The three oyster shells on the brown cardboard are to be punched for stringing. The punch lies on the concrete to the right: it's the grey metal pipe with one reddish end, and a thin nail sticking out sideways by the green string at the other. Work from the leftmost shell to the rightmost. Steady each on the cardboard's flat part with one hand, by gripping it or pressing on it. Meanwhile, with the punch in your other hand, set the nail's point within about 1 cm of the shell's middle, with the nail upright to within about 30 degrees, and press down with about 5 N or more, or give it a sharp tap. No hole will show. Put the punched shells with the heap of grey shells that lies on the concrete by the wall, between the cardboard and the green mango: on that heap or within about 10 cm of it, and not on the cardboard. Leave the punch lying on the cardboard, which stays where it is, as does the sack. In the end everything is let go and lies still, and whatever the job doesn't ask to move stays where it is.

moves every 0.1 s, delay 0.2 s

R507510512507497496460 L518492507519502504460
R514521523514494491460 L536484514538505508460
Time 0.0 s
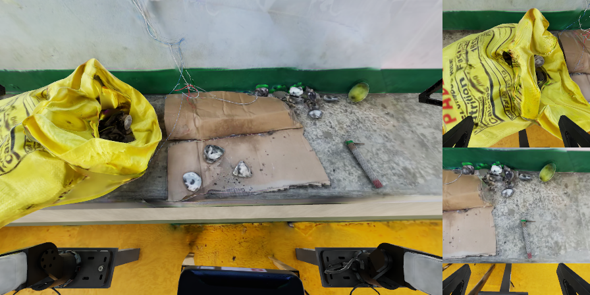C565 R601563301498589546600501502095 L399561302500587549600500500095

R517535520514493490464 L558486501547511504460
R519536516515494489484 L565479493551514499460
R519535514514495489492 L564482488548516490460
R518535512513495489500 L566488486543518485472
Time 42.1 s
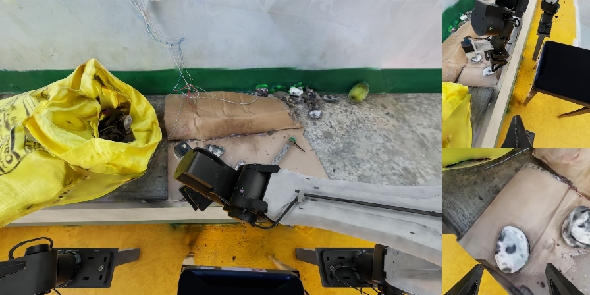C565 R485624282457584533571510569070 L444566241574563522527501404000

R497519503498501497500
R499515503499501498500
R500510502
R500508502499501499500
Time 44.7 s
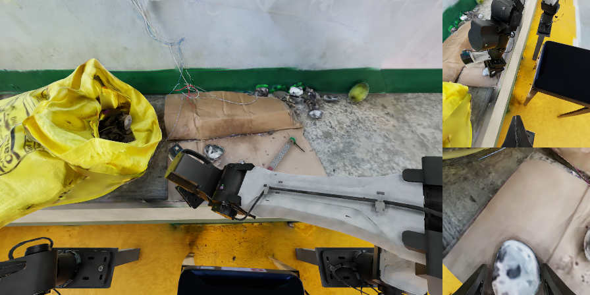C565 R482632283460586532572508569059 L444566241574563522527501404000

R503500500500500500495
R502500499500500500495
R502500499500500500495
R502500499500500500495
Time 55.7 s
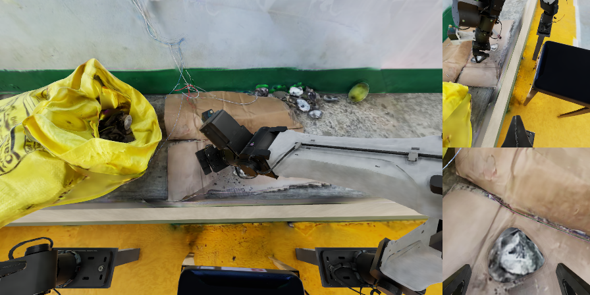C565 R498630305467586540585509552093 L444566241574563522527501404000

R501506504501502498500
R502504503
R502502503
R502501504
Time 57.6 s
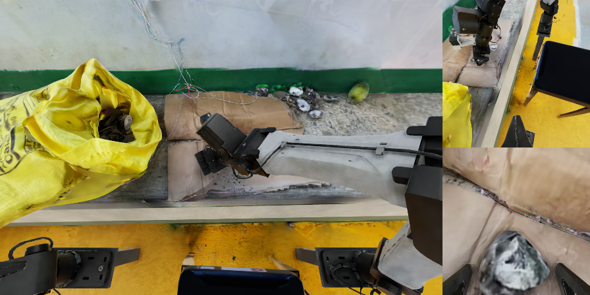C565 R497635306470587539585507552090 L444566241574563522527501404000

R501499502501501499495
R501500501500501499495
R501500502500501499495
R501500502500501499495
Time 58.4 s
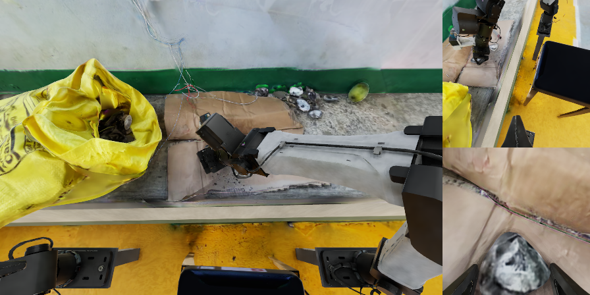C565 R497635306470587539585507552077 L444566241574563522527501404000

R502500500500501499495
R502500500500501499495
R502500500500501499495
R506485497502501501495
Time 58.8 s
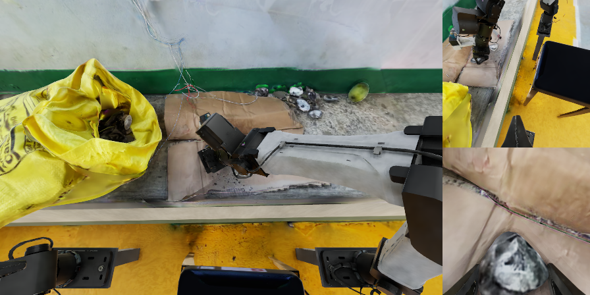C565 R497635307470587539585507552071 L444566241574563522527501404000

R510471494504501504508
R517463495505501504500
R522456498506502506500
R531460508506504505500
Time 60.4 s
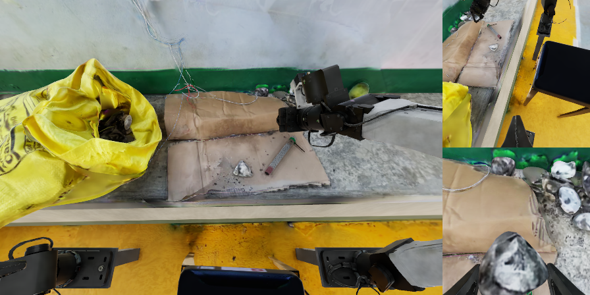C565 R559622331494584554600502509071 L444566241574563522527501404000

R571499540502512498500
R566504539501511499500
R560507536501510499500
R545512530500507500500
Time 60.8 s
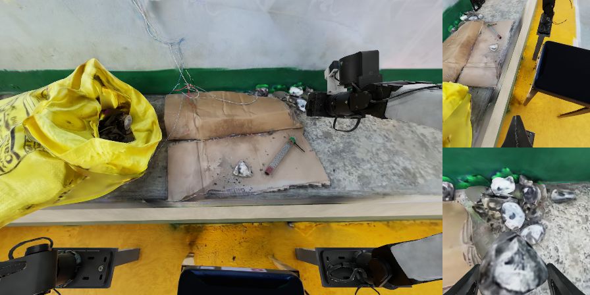C565 R584622343506583555600499490071 L444566241574563522527501404000

R535516525499505500500
R524524521497502501500
R517531518496501501500
R511532514495500501500
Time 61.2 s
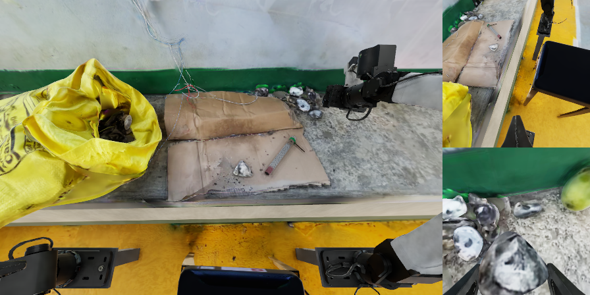C565 R601627352514584552598497478071 L444566241574563522527501404000

R507530512496500501500
R504521510498499501500
R502514509499499501500
R501506507
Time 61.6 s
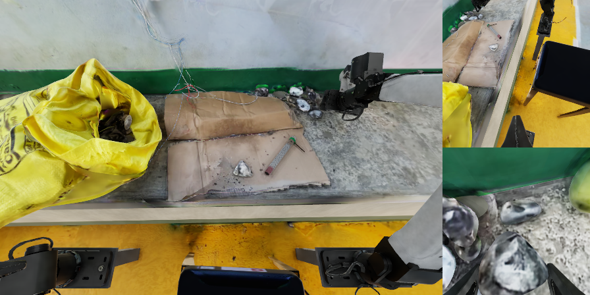C565 R605639355515588546597496476071 L444566241574563522527501404000

R501500507
R500498505
R500497505
R500498504
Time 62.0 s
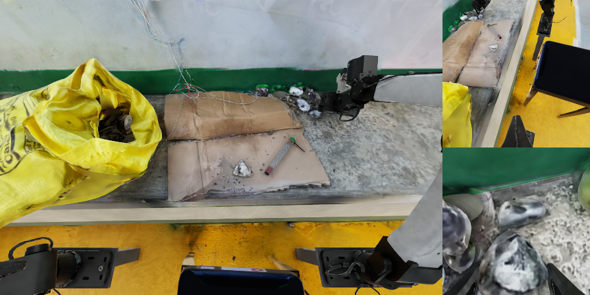C565 R605642356515588544597495476071 L444566241574563522527501404000

R500499503
R500499503
R500499503
R500499503
R500499503
R500499503
R500499503
R500499503
R500499502
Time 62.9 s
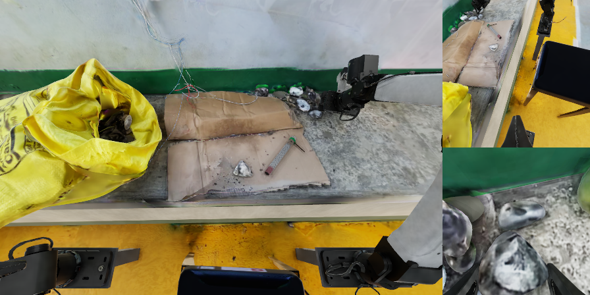C565 R605642356515588545597496476071 L444566241574563522527501404000

hold
hold
hold
R500500500500500500516
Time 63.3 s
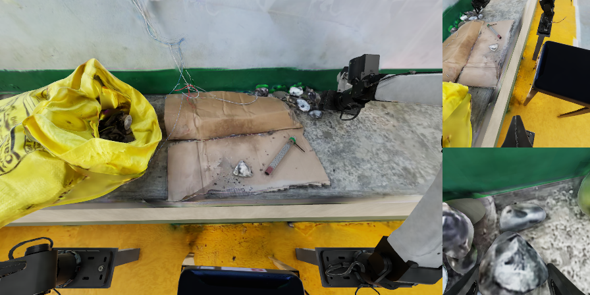C565 R605642357514588545597496477071 L444566241574563522527501404000

R500500500500500500516
R500500500500500500510
hold
hold
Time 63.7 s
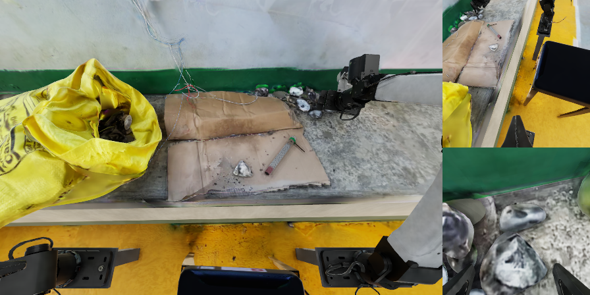C565 R605642357514588546597497477086 L444566241574563522527501404000

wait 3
R499483498503500500500
R498466497506500500500
R496454493509500500500
R493443491511501500500
R484445484510501501500
R475454477508501501500
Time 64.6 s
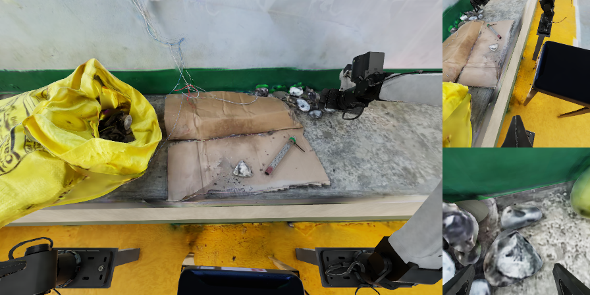C565 R605636356514586548597497477086 L444566241574563522527501404000

R460469463505500503500
R448477454503499503500
R439482447503498504500
R437483444503497504500
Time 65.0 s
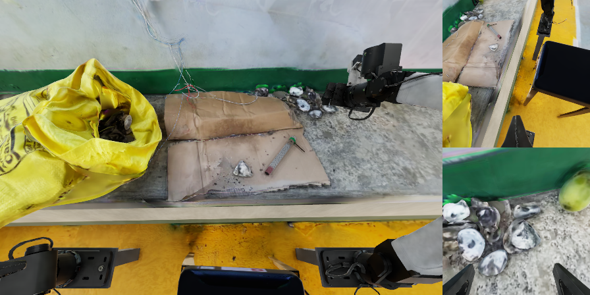C565 R598624349512583555598500479086 L444566241574563522527501404000

R438487443503495504500
R441489444504494503500
R443492444503493503500
R444493445504492504500
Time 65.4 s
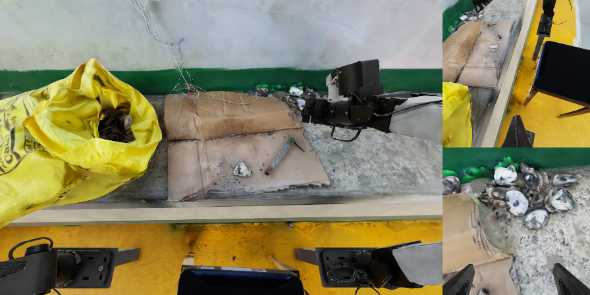C565 R575621332502583556599505489086 L444566241574563522527501404000

R445492446504491505500
R446493445504490505500
R442494443503488505500
R438495441503486505500
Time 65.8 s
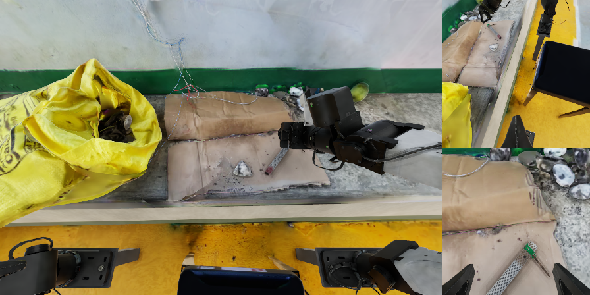C565 R554619314490582557599509505086 L444566241574563522527501404000

R443499445501486504500
R450501451500487502500
R465504466500491500500
R472507477500494498500
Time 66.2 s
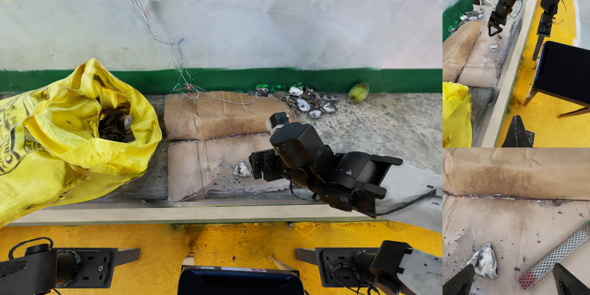C565 R533618298475580554596513525086 L444566241574563522527501404000

R480510492500497496500
R482511501500499496500
R490506504501501497500
R495501503
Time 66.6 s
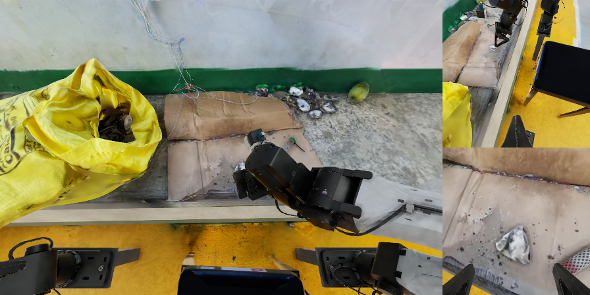C565 R522622288470583548592512536086 L444566241574563522527501404000

R498495501
R499493501503501500500
R499494500
R499495500
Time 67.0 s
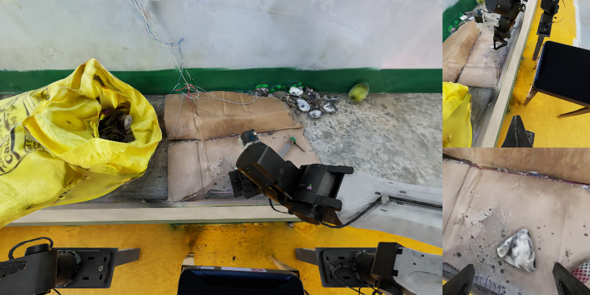C565 R519625289472584546592510537086 L444566241574563522527501404000

R500495500
R500495500
R500495500
R500495500
R500495500
R500495500
R500496501
R500496501
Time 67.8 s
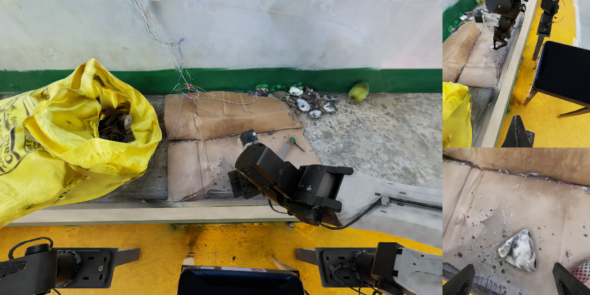C565 R519625289473584547592509537086 L444566241574563522527501404000

R500496500
R500497500
R501497500
R501497500
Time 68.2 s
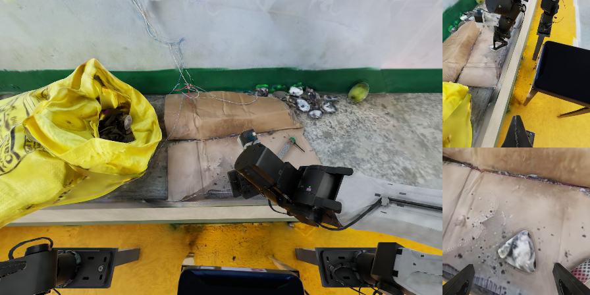C565 R519624289473583548593509537086 L444566241574563522527501404000

R501497500
R501497500
R501497500
R500497500
R500497500
R500497500
R500497500
R499504504499501499489
R497511509498502497489
R497518510497503496494
R499528508495503493500
R504529504495502493500
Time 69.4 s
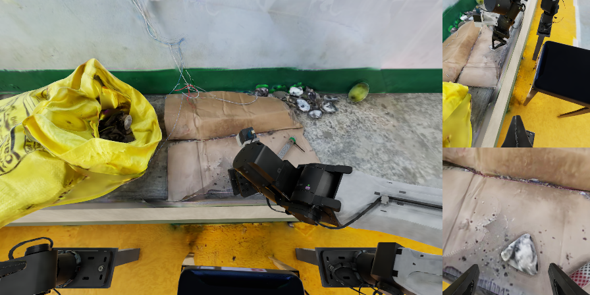C565 R517624290473583549593509536076 L444566241574563522527501404000

R504524504496502494500
R505518503497501495500
R504515503498501496500
R505513502498501497500
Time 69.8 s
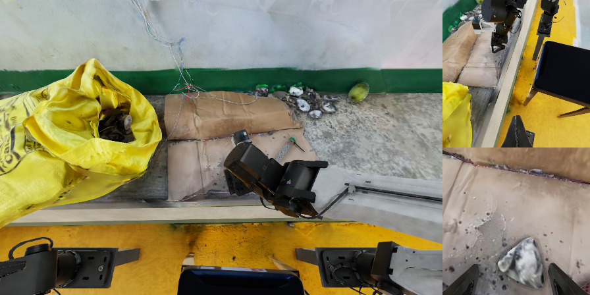C565 R516630291477586546594506535076 L444566241574563522527501404000

R505512502498501497500
R505511502498501497500
R505511502498501497500
R505510502498501497500
R506511502498501497500
R506511501498501497500
R506511501498501497500
R506511501498501497500
R506511501498501497500
R506511501498501497500
R505510501498501498500
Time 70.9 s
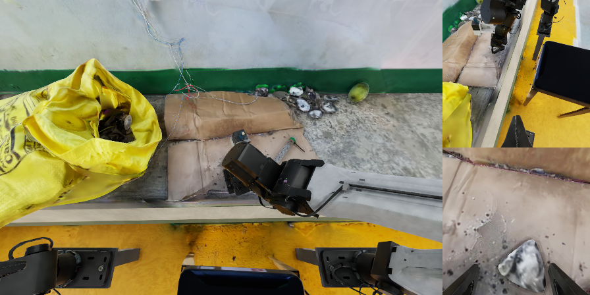C565 R516630291478586546594505535076 L444566241574563522527501404000

R504507500
R502503499
R501502499
R501502499
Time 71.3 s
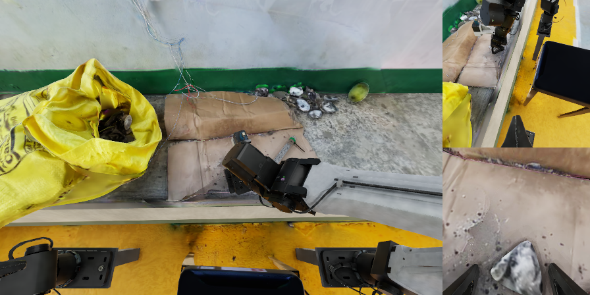C565 R517632292480587545594504534076 L444566241574563522527501404000

R501502499
R501502499
R501502498
R501502498
R500502498
R501502498
R500502498
R501500498500499500495
R501499498500499500495
R501499498500499500495
R500500498500499500495
R500500498500499500495
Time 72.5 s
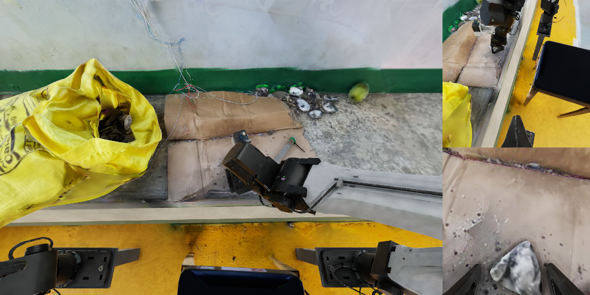C565 R517632292480587545594504533072 L444566241574563522527501404000

R501500498500499500495
R501500498500499500495
R500500498500499500495
R501501498500499500495
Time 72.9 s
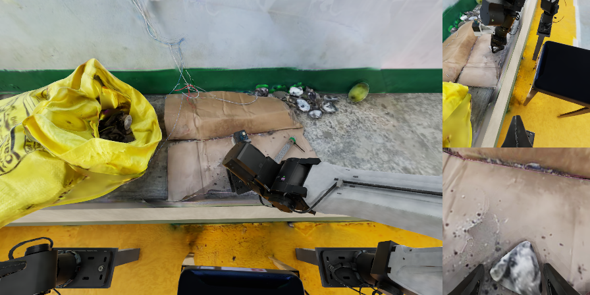C565 R517632292480587545594504533064 L444566241574563522527501404000

R501500498500499500495
R501500498500499500495
R501500498500499500495
R501501498500499500495
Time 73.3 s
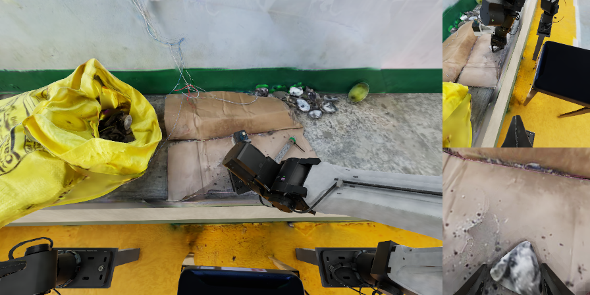C565 R517632292480587545594504533057 L444566241574563522527501404000

R501501498500499500495
R501501498500500500495
R501500498500500500495
R501501498500500500495
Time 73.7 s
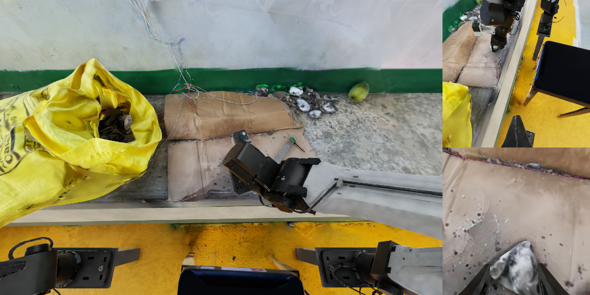C565 R517632292480587545594504533051 L444566241574563522527501404000

R501501498500499500495
R501500498500499500508
R504486495502499504500
R508472491505498507500
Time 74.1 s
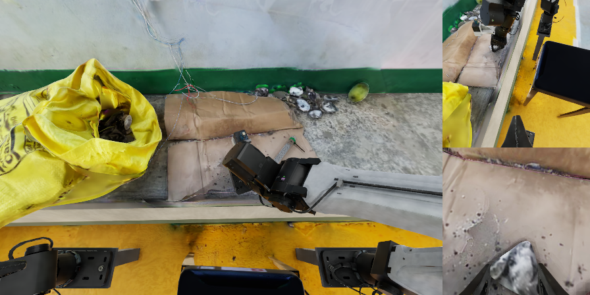C565 R517632292480587545594504533051 L444566241574563522527501404000

R512464493506498509500
R512461499507498510500
R519471511506499507500
R529482519504500503500
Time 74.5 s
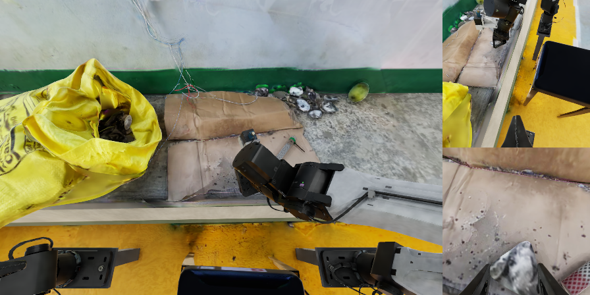C565 R520625290475584548594508534051 L444566241574563522527501404000

R540489534503503500500
R545491545504505499500
R549494552503507498500
R549496555503507498500
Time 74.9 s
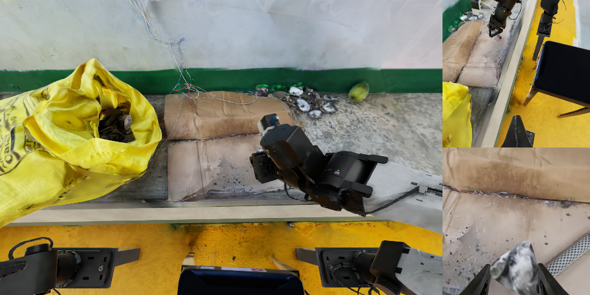C565 R532620299477581554596509527051 L444566241574563522527501404000

R545497557502505498500
R541497560503504498500
R539495561504502498500
R539494561504500498500
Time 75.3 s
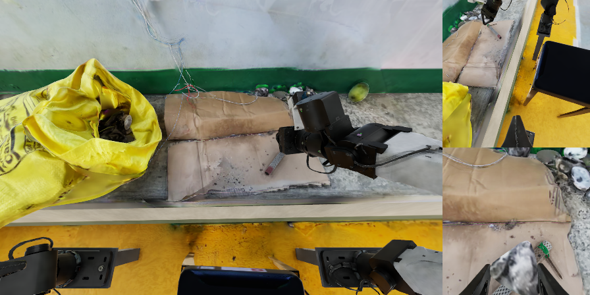C565 R553621317489582556599505512051 L444566241574563522527501404000

R544495564505500498500
R548497567505500498500
R546502563505500498500
R542505559504500499500
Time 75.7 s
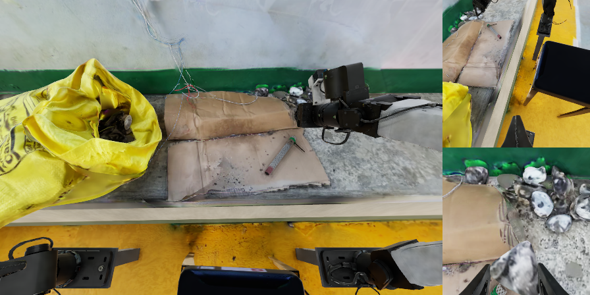C565 R570621336498582558600501503051 L444566241574563522527501404000

R532510548503499500500
R526513540502500500500
R517522529499500501500
R512528524497500501500
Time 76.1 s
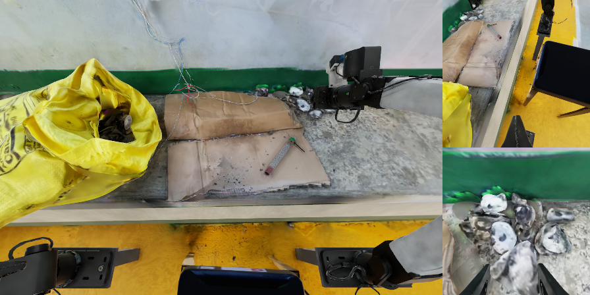C565 R586625352503581558600498497051 L444566241574563522527501404000

R506529519497500502500
R504528515497499502500
R500521512
R498515512500498502500
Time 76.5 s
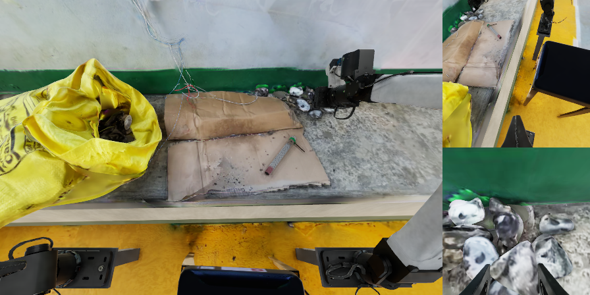C565 R593634359506584555600497493051 L444566241574563522527501404000

R496507510
R495501510502498502500
R496498508502498502500
R495497508502498502500
